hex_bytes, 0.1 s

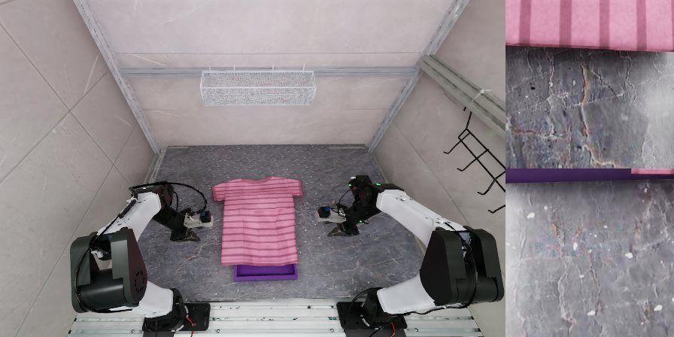R 277 712 306, -51 86 -5, 0 5 100, 47. L -196 710 288, 51 86 -4, 4 -7 -100, 45. Camera 801, 0 77 64, 100 0 0

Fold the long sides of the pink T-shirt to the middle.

7DF8678247FF83E8077C77DF79E8247FB8437FD829
